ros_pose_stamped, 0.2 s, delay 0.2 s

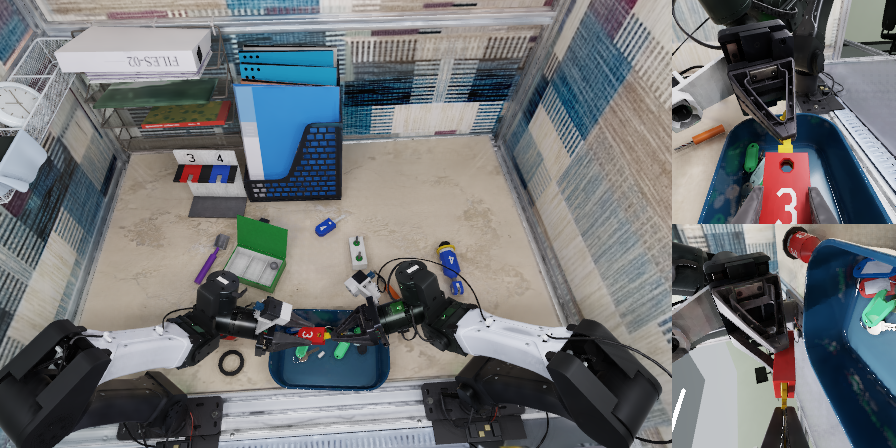R 106 -35 132, -17 95 -25, -6 -26 -96, 3. L 115 26 123, -18 -96 -19, -98 18 0, 30. Camera -148 -19 889, 56 -3 -83, -6 -100 0
right_pose: {position: {x: 0.1064, y: -0.0351, z: 0.1320}, orientation: {x: -0.789, y: -0.027, z: 0.088, w: 0.608}}
right_gripper: {position: 0.0030}
left_pose: {position: {x: 0.1149, y: 0.0264, z: 0.1230}, orientation: {x: 0.493, y: -0.594, z: 0.406, w: 0.489}}
left_gripper: {position: 0.0296}

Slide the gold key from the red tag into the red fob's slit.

right_pose: {position: {x: 0.1029, y: -0.0504, z: 0.1356}, orientation: {x: -0.789, y: -0.028, z: 0.088, w: 0.608}}
right_gripper: {position: 0.0000}
left_pose: {position: {x: 0.1147, y: 0.0266, z: 0.1226}, orientation: {x: 0.494, y: -0.594, z: 0.407, w: 0.488}}
left_gripper: {position: 0.0000}
